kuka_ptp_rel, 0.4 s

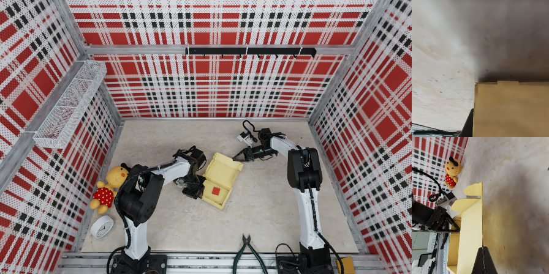R joints 8 144 110 -56 -70 -24, 442 -82 63, -14 93 -33, 43 -25 -87, 1. L joints -30 111 71 -51 20 -91, 264 88 30, -18 -29 -94, 87 -49 -2, 2. Camera -96 57 911, 62 1 -78, 1 -100 0

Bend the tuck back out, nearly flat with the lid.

R: PTP_REL {A1 -0.09, A2 0.28, A3 0.42, A4 -0.42, A5 0.00, A6 -0.16}
R: GRIP(14.3)
L: PTP_REL {A1 -0.13, A2 -0.09, A3 -0.13, A4 -0.17, A5 -0.02, A6 -0.25}
L: GRIP(0.0)
